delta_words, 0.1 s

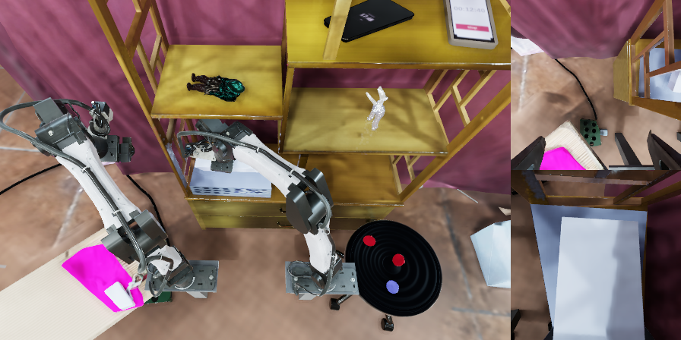R -117 819 501, -22 92 33, 11 -31 94, 51. L -389 672 444, 1 87 49, 100 0 -3, 92. Camera 983, -1 87 49, 100 1 0

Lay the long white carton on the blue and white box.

R left 9 down 4 away 33 tipaway 2 ccw 2 tipleft 1 close 1 L right 0 tipaway 0
